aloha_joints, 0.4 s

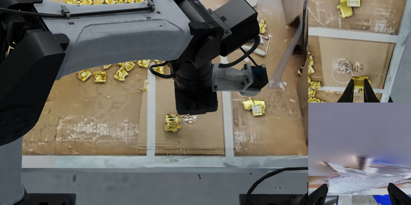R joints -97 93 82 -87 -55 -103, 105 -529 240, 83 -2 -56, -1 -100 4, 94. L joints -57 109 78 -52 4 30, 192 -71 67, 0 -13 -99, -100 -5 1, 17. Camera -114 0 721, 43 1 -90, 1 -100 -1
[-0.995, 1.904, 1.354, -0.911, 0.075, 0.518, 0.18, -1.701, 1.628, 1.427, -1.515, -0.967, -1.795, 1.00]

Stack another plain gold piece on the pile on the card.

[-0.946, 1.724, 1.178, -0.904, 0.101, 0.687, 0.11, -1.701, 1.628, 1.427, -1.515, -0.967, -1.795, 1.00]
